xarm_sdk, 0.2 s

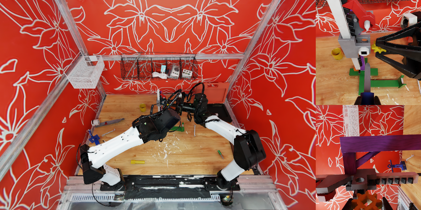R 366 3 301, 27 96 -4, -2 -4 -100, 32. L 277 41 316, 86 -8 -51, -11 -99 -3, 15. Camera -138 59 881, 65 1 -76, 0 -100 -1
right.set_servo_cartesian([365.6, 3.2, 301.3, -92.4, 0.6, -15.4])
right.set_gripper_position(282)
left.set_servo_cartesian([277.0, 40.6, 315.7, -177.0, -59.3, -9.1])
left.set_gripper_position(135)

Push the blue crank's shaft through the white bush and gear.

right.set_servo_cartesian([365.6, 3.3, 304.1, -91.9, 0.4, -15.6])
right.set_gripper_position(0)
left.set_gripper_position(0)
